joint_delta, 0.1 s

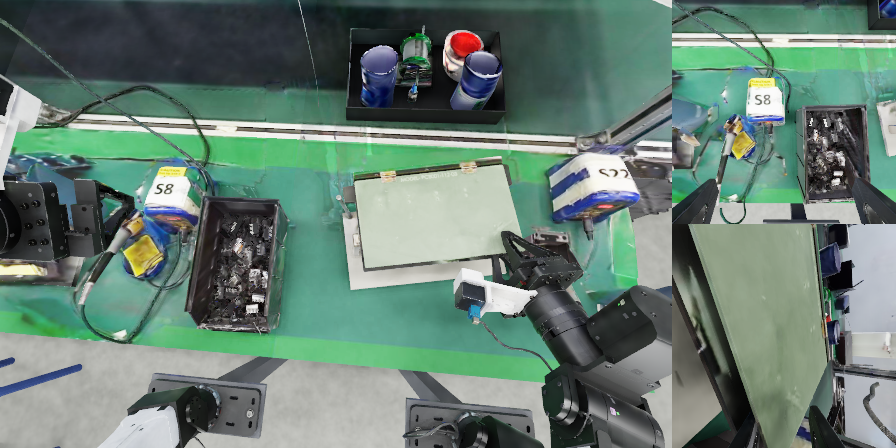R joints -21 53 23 -6 -33 -97, 294 -241 142, 83 27 -49, 53 -9 84, 36. L joints 14 77 98 -84 6 12, 273 278 313, 47 0 -88, 0 -100 0, 95. Camera 186 -17 626, 25 6 -97, 8 -100 -4

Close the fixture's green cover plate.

R499500502507499503501
